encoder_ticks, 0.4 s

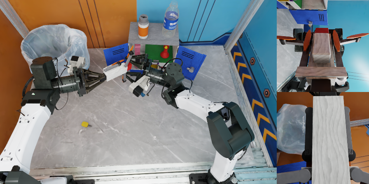R joints 27 111 70 53 -43 -75, 423 42 285, 33 93 15, 7 -18 98, 92. L joints -2 84 71 -17 69 -62, 354 136 312, 27 -95 -17, 5 -16 98, 22. Camera 2 18 860, 47 -3 -88, -5 -100 0
2358,3314,2846,2650,1564,1200,92,2026,3001,2855,1857,2837,1342,22

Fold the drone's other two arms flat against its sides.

2394,3294,2844,2636,1568,1192,93,2019,3002,2855,1857,2836,1343,0
